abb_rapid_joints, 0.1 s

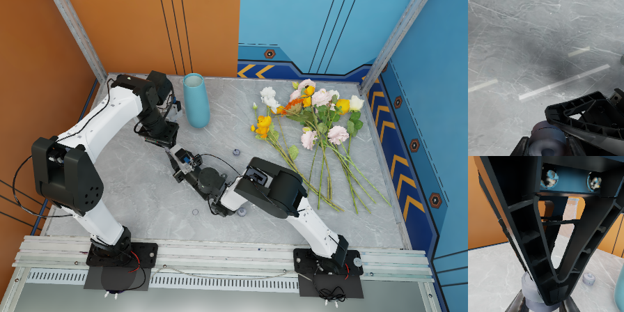R joints 64 134 62 80 18 -9, 295 183 120, 69 71 13, 70 -70 12, 25. L joints -17 97 87 -76 8 1, 298 189 147, 1 -15 -99, -31 -94 14, 30. Camera -139 -12 837, 51 0 -86, 3 -100 2
T_ROB_R: MoveAbsJ [63.7,133.8,61.9,80.2,17.7,-8.8], vmax, fine, tool0;
T_ROB_R: g_MoveTo 25.3;
T_ROB_L: MoveAbsJ [-17.1,97.3,87.0,-76.4,8.1,0.9], vmax, fine, tool0;
T_ROB_L: g_MoveTo 29.6;

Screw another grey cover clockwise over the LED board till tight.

T_ROB_R: MoveAbsJ [63.8,134.2,62.1,81.2,18.1,-9.0], vmax, fine, tool0;
T_ROB_R: g_MoveTo 0.0;
T_ROB_L: MoveAbsJ [-17.2,97.5,87.2,-77.0,7.6,37.9], vmax, fine, tool0;
T_ROB_L: g_MoveTo 24.1;
